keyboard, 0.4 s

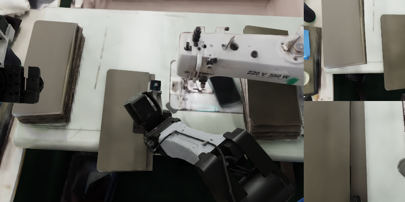R -5 806 327, -8 81 58, 99 12 -3, 0. L -273 511 276, 2 89 46, 100 1 -6, 95. Camera 822, 0 91 42, 100 0 0

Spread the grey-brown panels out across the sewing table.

R> a9 r2 w2 z15
